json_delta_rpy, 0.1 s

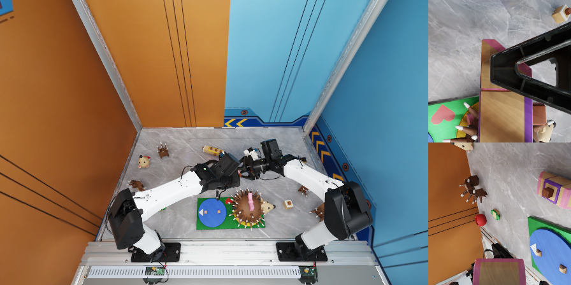R 296 -42 182, 6 87 -49, -14 -48 -87, 55. L 243 -30 190, 37 -48 -79, -6 -87 50, 31. Camera -124 56 884, 65 0 -76, 0 -100 -1

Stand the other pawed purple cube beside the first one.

{"right": {"position": {"x": 0.4, "y": 0.0, "z": 0.2}}, "left": {"grip": 0.00}}
